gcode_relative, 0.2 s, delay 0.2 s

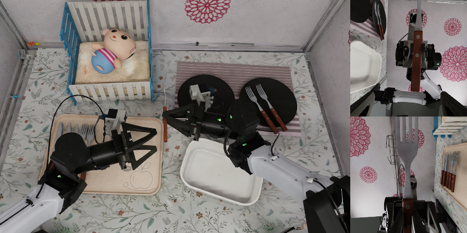R 318 -1 244, 21 98 -3, -5 -2 -100, 13. L 252 40 235, 31 -95 -6, 7 -4 100, 91. Camera 5 0 858, 45 -3 -89, -1 -100 3

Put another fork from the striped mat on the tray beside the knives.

T1 G91 G1 X0.7 Y0.3 Z-0.9 A0.0 B0.0 C0.0 S0.0
T2 G91 G1 X2.0 Y-5.6 Z-0.2 A0.0 B-0.1 C-0.1 S91.5
